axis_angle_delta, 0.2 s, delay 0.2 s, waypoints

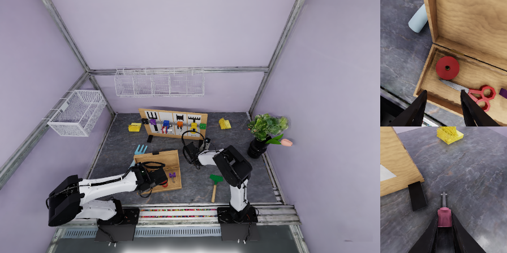R 369 -168 19, 66 -37 -66, -50 -86 -1, 23. L 154 180 53, 34 24 -91, 48 -88 -5, 58. Camera -120 -66 886, 63 0 -77, -1 -100 -1

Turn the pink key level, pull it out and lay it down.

right rotation: -0.22 0.94 0.26 1.0; gripper: 1.6
left position: 2.4 0.4 0.4; rotation: 0.03 -1.00 0.03 6.3; gripper: 5.8
